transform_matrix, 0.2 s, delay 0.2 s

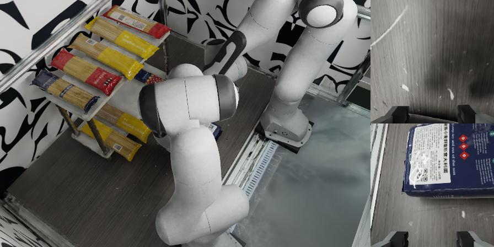R 242 -178 112, -22 24 -95, 98 6 -21, 45. L 225 52 40, -18 -29 -94, 98 6 -21, 45. Camera -109 516 1177, 32 -43 -84, -82 -57 -2
right matrix: -0.005 0.976 -0.217 0.242 0.970 0.057 0.238 -0.178 0.245 -0.210 -0.947 0.112; gripper: 0.045
left matrix: -0.117 0.976 -0.182 0.225 0.956 0.061 -0.289 0.052 -0.271 -0.207 -0.940 0.040; gripper: 0.045

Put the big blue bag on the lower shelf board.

right matrix: 0.013 0.975 -0.222 0.230 0.949 0.058 0.310 -0.166 0.316 -0.215 -0.924 0.065
left matrix: -0.117 0.976 -0.186 0.216 0.956 0.060 -0.289 0.046 -0.271 -0.211 -0.939 0.035
